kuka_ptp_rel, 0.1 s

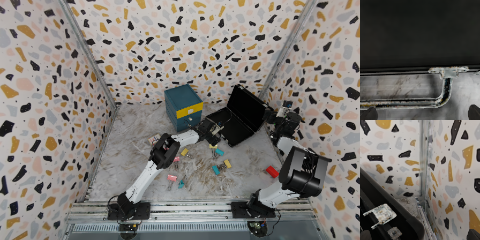R joints -27 93 53 31 -12 -2, 455 -496 253, 96 -25 -15, -25 -97 2, 89. L joints -47 147 114 -12 11 11, 433 -186 29, 36 -64 -68, -87 -49 -1, 85. Camera -123 51 877, 64 0 -77, -1 -100 -1

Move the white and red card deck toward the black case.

R: PTP_REL {A1 1.09, A2 -6.19, A3 -5.81, A4 -4.40, A5 3.52, A6 1.41}
L: PTP_REL {A1 1.14, A2 -6.35, A3 -3.31, A4 -1.93, A5 0.54, A6 0.67}
L: GRIP(84.9)
